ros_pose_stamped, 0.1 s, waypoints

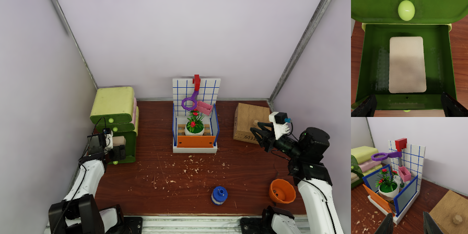R 299 -252 307, 79 57 -21, 58 -81 -1, 38. L 303 369 105, 61 7 -79, 11 -99 0, 87. Camera -117 54 883, 63 2 -78, 1 -100 -1
right_pose: {position: {x: 0.2990, y: -0.2525, z: 0.3075}, orientation: {x: -0.741, y: -0.235, z: -0.597, w: 0.195}}
right_gripper: {position: 0.0379}
left_pose: {position: {x: 0.3029, y: 0.3694, z: 0.1054}, orientation: {x: -0.945, y: -0.049, z: -0.321, w: 0.019}}
left_gripper: {position: 0.0875}

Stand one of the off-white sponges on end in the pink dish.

right_pose: {position: {x: 0.2990, y: -0.2521, z: 0.3083}, orientation: {x: -0.743, y: -0.235, z: -0.596, w: 0.195}}
right_gripper: {position: 0.0381}
left_pose: {position: {x: 0.3248, y: 0.3736, z: 0.1034}, orientation: {x: -0.938, y: -0.059, z: -0.341, w: 0.030}}
left_gripper: {position: 0.0886}
